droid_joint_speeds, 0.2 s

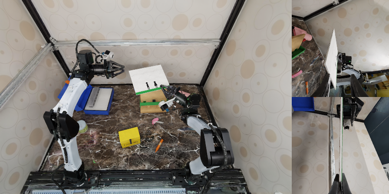R joints 3 88 48 61 -51 -82, 396 -154 352, 54 81 23, -26 -11 96, 4. L joints -9 117 123 -21 73 -55, 462 69 427, 12 -99 -7, -35 -11 93, 33. Camera -127 -55 897, 64 -1 -77, -1 -100 0

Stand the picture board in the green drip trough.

[0.06, -0.02, 0.03, -0.01, 0.06, -0.01, 1.00, 0.00, 0.00, 0.00, 0.00, 0.00, 0.00, 0.66]
